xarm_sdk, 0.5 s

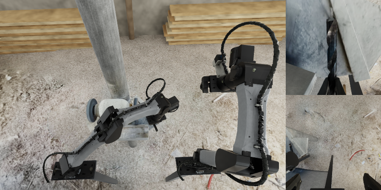R 270 -349 1538, 46 2 -89, 0 -100 -1, 93. L 242 -101 1246, 10 14 -99, 32 -94 -10, 12. Camera -100 -45 2079, 53 0 -85, -3 -100 -2
right.set_servo_cartesian([269.8, -349.0, 1538.1, -179.1, -27.2, -0.2])
right.set_gripper_position(850)
left.set_servo_cartesian([242.4, -100.6, 1246.3, -174.2, -7.8, 17.8])
left.set_gripper_position(108)

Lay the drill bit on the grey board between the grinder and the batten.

left.set_servo_cartesian([251.6, -87.3, 1247.5, -171.5, -10.2, 19.4])
left.set_gripper_position(0)
